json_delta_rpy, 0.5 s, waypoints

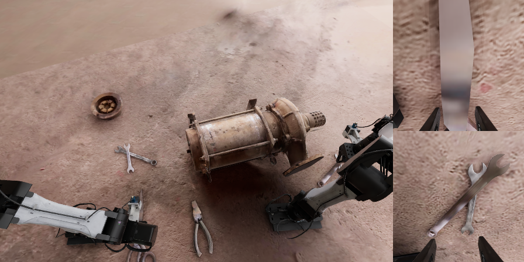R 164 -602 96, -1 0 -100, -18 -98 0, 52. L -38 215 20, 0 1 -100, -4 -100 -1, 44. Camera -109 -7 864, 50 -2 -86, -6 -100 -1

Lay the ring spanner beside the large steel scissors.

{"right": {"position": {"x": 1.7, "y": -2.6, "z": -20.8}, "rotation": {"roll": -0.6, "pitch": -0.9, "yaw": -29.3}, "grip": 0.56}, "left": {"position": {"x": 2.9, "y": 2.0, "z": 30.7}, "rotation": {"roll": 0.5, "pitch": -0.3, "yaw": 0.3}, "grip": 0.48}}
